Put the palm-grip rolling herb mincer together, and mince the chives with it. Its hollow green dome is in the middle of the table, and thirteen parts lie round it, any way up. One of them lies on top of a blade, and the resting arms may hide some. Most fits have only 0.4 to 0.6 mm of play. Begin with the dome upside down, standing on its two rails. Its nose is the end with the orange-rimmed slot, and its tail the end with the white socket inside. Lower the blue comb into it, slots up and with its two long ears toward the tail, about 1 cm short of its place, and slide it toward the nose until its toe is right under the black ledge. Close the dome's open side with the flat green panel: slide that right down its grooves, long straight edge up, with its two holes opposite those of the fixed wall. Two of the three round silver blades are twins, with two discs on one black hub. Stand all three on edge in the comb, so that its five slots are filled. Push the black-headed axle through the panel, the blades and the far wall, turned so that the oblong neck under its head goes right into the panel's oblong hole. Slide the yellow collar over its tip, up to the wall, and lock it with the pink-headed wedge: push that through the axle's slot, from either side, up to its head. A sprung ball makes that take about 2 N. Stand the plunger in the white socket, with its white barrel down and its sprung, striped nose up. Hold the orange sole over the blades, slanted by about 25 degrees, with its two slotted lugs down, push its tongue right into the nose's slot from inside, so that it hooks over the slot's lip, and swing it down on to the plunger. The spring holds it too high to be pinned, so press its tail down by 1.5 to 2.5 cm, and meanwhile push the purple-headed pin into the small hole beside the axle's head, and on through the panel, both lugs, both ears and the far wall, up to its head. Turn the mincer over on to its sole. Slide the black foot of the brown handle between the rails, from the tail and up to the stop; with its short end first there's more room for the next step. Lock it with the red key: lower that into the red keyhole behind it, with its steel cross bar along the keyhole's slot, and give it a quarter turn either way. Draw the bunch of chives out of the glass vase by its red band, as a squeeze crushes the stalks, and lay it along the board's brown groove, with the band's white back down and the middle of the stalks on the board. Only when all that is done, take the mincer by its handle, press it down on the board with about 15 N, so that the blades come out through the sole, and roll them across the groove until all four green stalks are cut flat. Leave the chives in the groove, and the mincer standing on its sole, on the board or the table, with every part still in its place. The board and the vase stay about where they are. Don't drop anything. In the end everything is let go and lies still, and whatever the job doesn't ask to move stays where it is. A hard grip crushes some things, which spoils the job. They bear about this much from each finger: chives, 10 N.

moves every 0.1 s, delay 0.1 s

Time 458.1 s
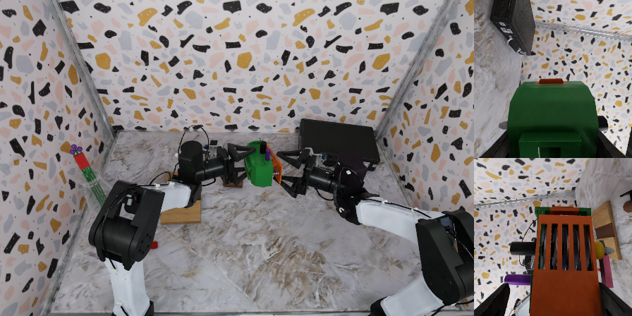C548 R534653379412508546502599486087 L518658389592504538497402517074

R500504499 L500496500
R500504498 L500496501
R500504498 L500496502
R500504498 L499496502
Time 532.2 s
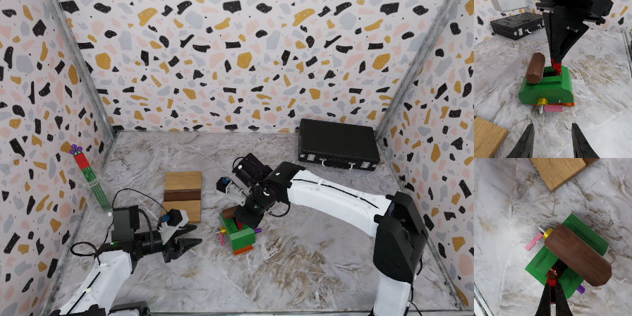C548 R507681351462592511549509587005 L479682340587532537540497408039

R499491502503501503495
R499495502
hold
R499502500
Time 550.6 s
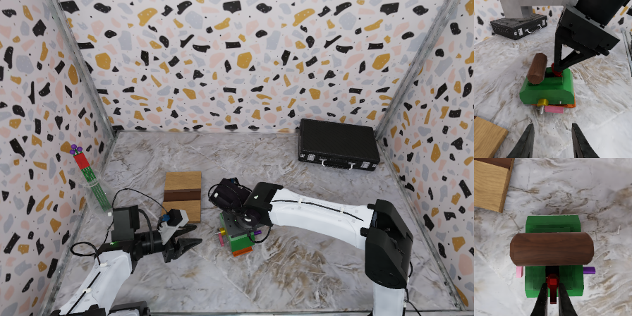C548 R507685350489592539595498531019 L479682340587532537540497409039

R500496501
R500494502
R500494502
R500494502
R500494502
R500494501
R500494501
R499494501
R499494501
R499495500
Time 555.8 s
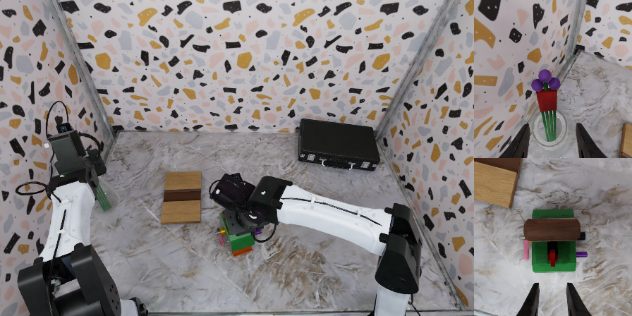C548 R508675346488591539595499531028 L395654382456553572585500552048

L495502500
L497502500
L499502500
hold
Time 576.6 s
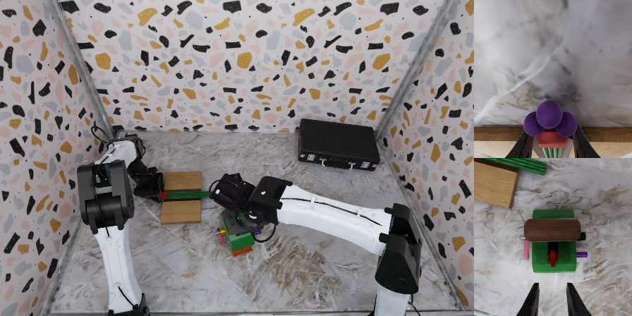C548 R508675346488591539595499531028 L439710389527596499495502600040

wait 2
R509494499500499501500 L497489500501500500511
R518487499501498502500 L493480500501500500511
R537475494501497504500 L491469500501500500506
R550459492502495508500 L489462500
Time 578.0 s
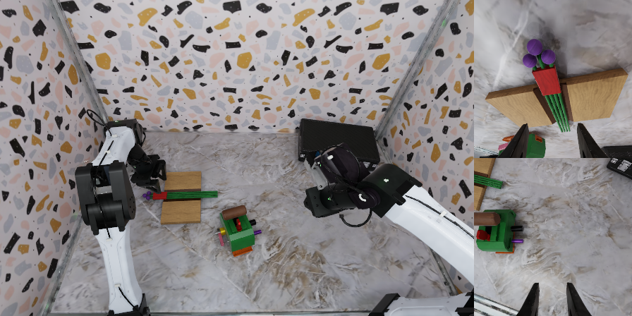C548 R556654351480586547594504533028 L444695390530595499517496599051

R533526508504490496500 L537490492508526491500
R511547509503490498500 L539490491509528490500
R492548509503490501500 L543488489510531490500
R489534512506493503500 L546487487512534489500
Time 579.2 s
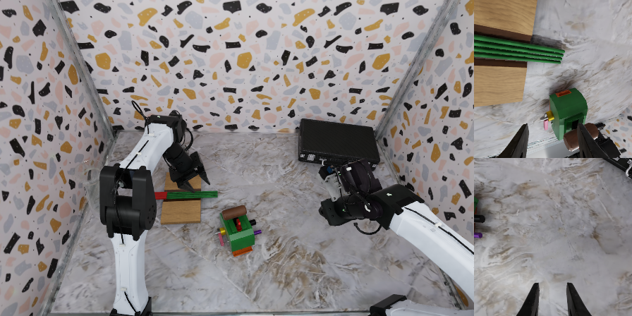C548 R568672355481586547592498540028 L480683379543590491588460524051

R498496501 L525471481522545496500
R499497500 L522469483524545497500
L518469484525546498500
L515469484525546499500
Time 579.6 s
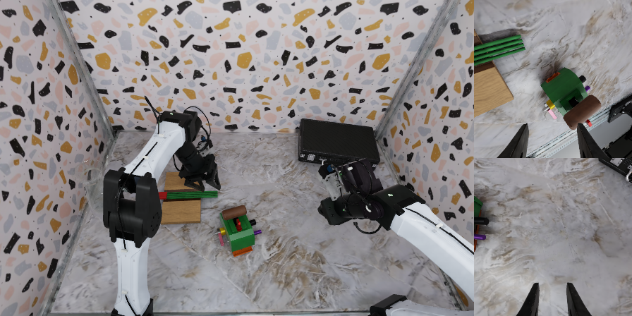C548 R567671355480585549591499541028 L488675373542590490587457476051

L514470483524546500500
L513470483524546501500
L513473481524546502500
L512475481523547502500
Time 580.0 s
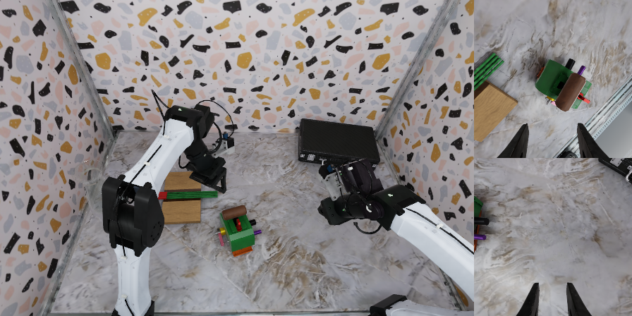C548 R567671355480585549591499541028 L492667368538592492570466438051

L512496480519542502500
L512516480514537502500
L508531483508524502500
L508536491505514501500
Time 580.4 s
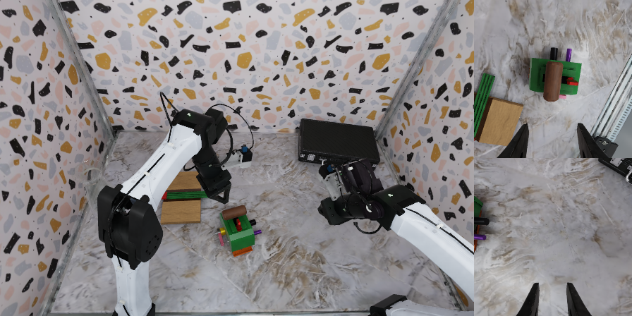C548 R567671355480585549591499541028 L495666359531594491541478411051

L507523502505506498500
L507510507506503497500
L507500509507503496500
L506498506505502497500
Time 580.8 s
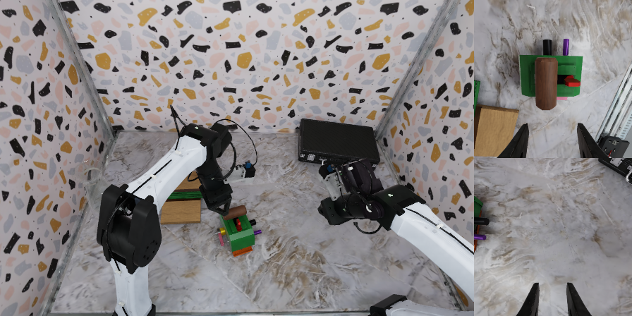C548 R567671355480585549591499541028 L496674357529595489535479409051

L505499503504502497500
L504499502503502498500
L504500501502502498500
L503500501
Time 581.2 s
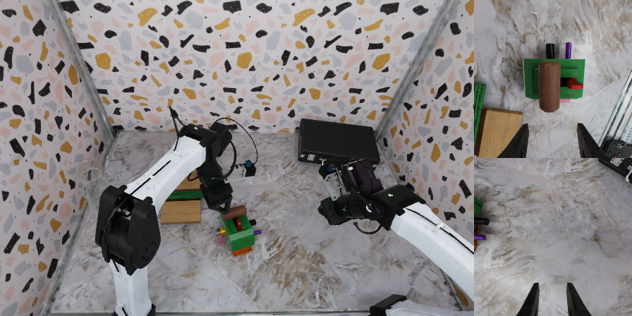C548 R567671355480585549591499541028 L496674358530595492534481408051

L502501500
hold
hold
hold
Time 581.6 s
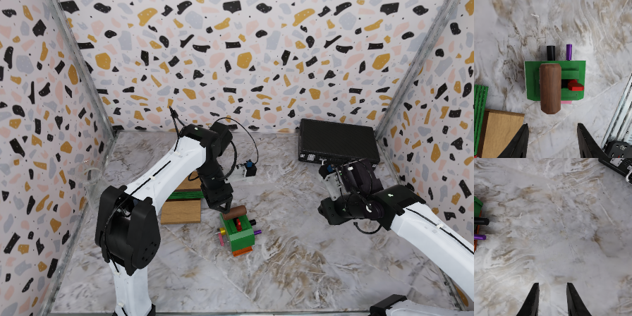C548 R567671355480585549591499541028 L497674358531595492533482407051

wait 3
L501503500
L501507501499501501500
L501512502
L502516502499500502500
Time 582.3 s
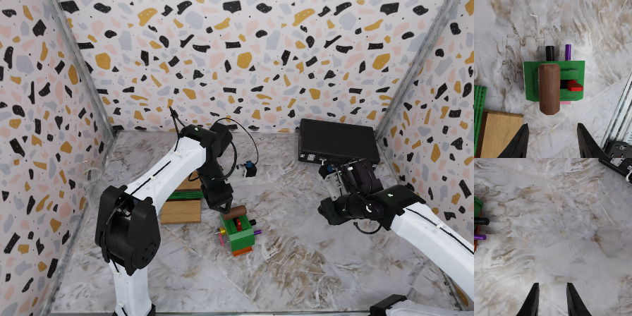C548 R567671355480585549591499541028 L497674358531595492532482407051

L504523502
L506525502
L506525503
L506523504
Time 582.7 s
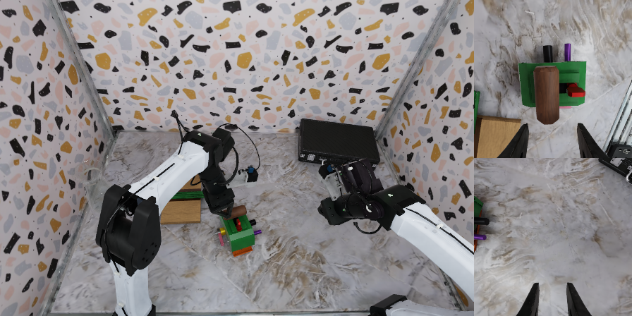C548 R567671355480585549591499541028 L498679357530595491531481407051

L505520505
L504519505
L503518504
L502516504
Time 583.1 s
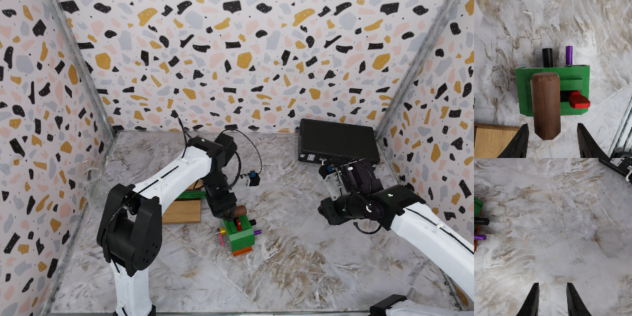C548 R567671355480585549591499541028 L499683357531595491531482407051

L502515503498498502500
L502516503498498502500
L501518502498498502500
L501517501497498503500
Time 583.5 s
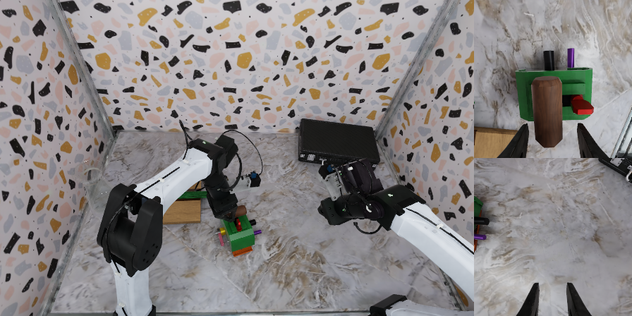C548 R567671355480585549591499541028 L500685357531595492531482407051

L500514502498498503500
L500512503498499502500
L500511503498499502500
L499512502498498503500
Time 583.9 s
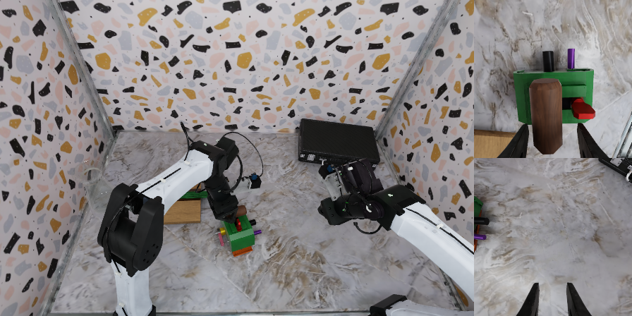C548 R567671355480585549591499541028 L501685357531595492531482407051

L499512502497498503500
L499510502498499502500
L498506502
L499501502
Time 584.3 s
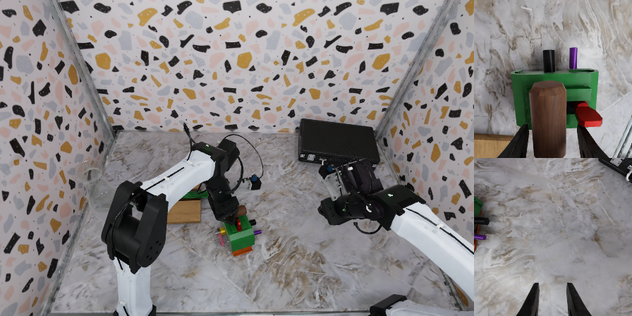C548 R567671355480585549591499541028 L501688357530595490532480407051

L498500501
hold
hold
hold
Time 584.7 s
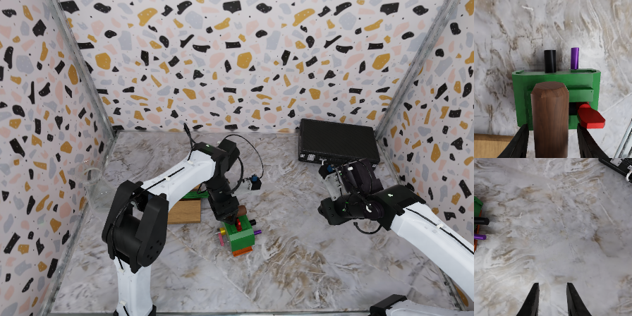C548 R567671355480585549591499541028 L501688358530595491532481407051

hold
L500499500500500500460
L500499500500500500460
L500499500500500500467
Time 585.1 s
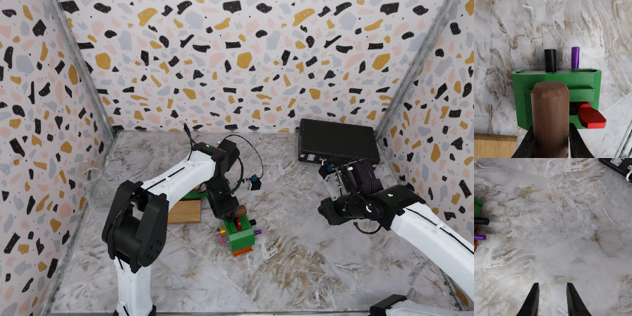C548 R567671355480585549591499541028 L501689358530595491532481407031

L500499500500500500470
L500499500500500500470
L500499500500500500470
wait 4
L500489500
L500479501
L494464508502501500490
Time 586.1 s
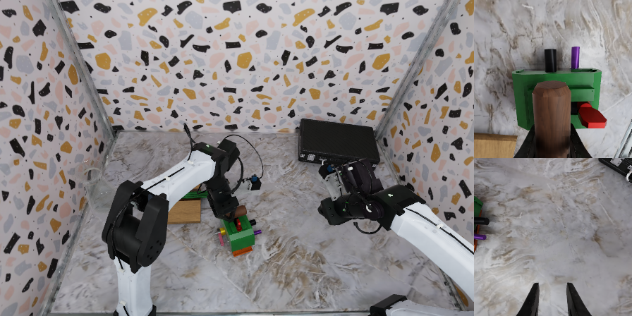C548 R567671355480585549591499541028 L500688358529595490532481407030

L490451514503502499490
L483454522504504497490
L473464527505506496490
L466478526504508498490
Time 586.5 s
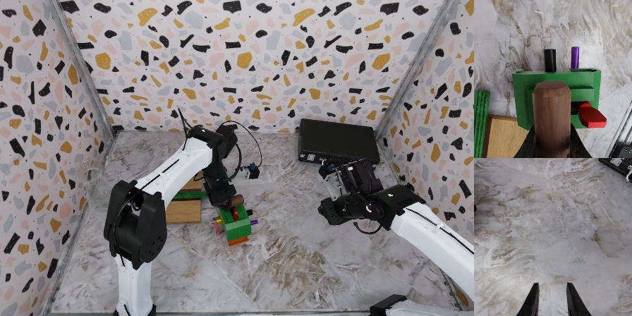C548 R567671355480585549591499541028 L495676365528596495531486406030

L474487516502508498490
L476488514503509498490
L475486516504510497490
L471484522506511496490
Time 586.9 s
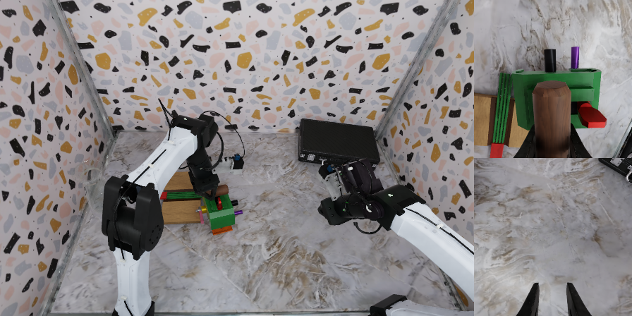C548 R567671355480585549591499541028 L486677370525597493527486405030

L476485520506509496490
L474489518506509496490
L473493515505510497490
L469496516505511497490
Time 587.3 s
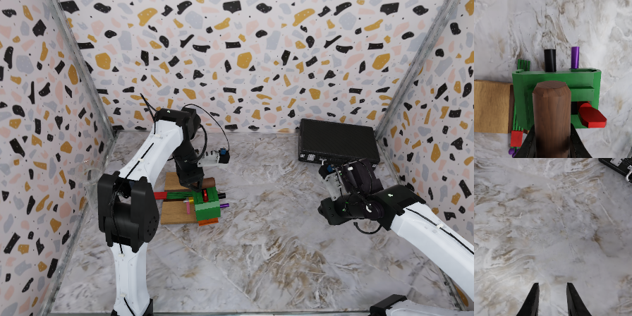C548 R567671355480585549591499541028 L475676376524597496521490403030

L475494514505509497490
L475495513506508497490
L479495511506509497490
L481495511506508496490
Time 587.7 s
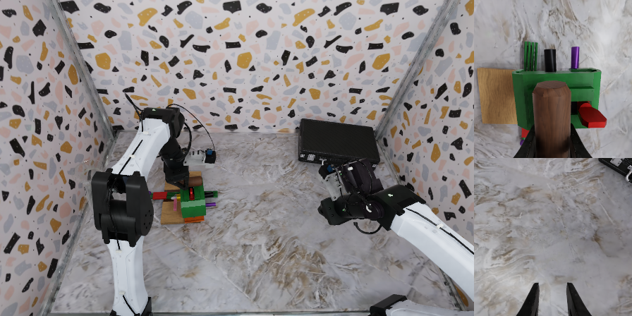C548 R567671355480585549591499541028 L465678380523597496515492402030

L482497511505507496490
L485497511505506496490
L492495509505505497490
L495493508505505497490
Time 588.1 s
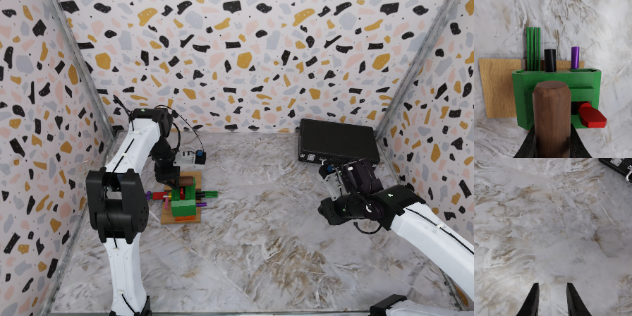C548 R567671355480585549591499541028 L458680381524597496510493401030

L496492507505504497490
L495492507504503496490
L493493507504503496490
L493494507504503497490
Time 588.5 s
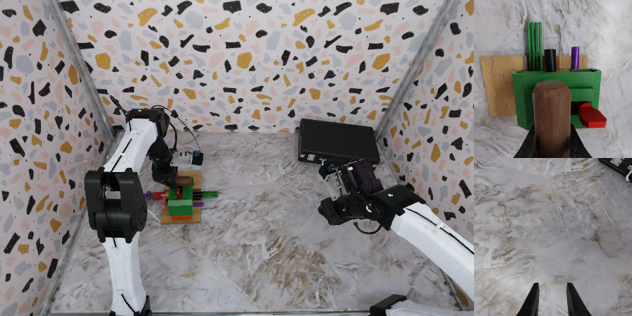C548 R567671355480585549591499541028 L456681382523597496507494400030

L494493507504503497490
L498491506504502497490
L499491506504501497490
L500491506504501497490
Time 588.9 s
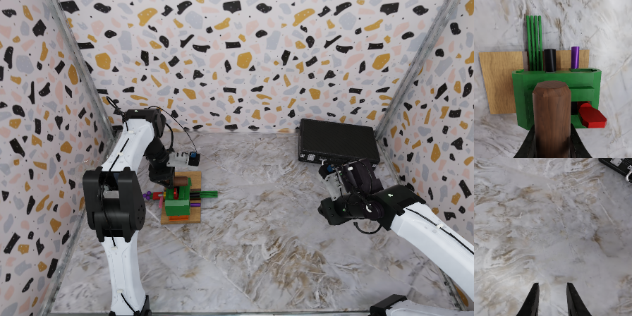C548 R567671355480585549591499541028 L454682383523597496506495400030

L500491506504501497490
L500491506504501497490
L500491506504501497490
L501491505503500497490
L503492504502500497490
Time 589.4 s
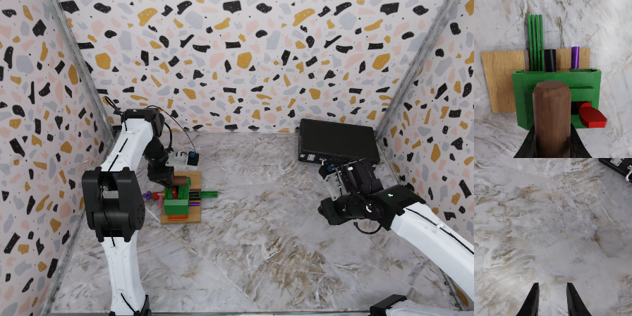C548 R567671355480585549591499541028 L453681383523597497505496400030

L505495501501500497490
L506498499500500497490
L505500497
L503500497
